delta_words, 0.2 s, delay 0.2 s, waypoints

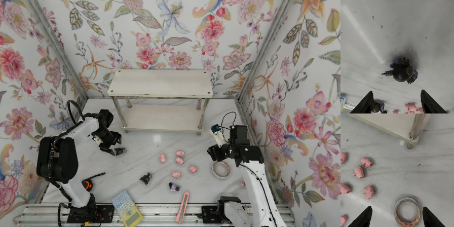R 215 701 368, -23 83 51, 91 0 41, 69. L -294 809 425, 23 97 -6, 34 -2 94, 67. Camera 876, 0 77 64, 100 0 0

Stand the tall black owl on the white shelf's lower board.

R right 0 tipaway 0 open 1 L left 1 up 2 away 11 tipnear 5 ccw 24 tipright 2 close 1
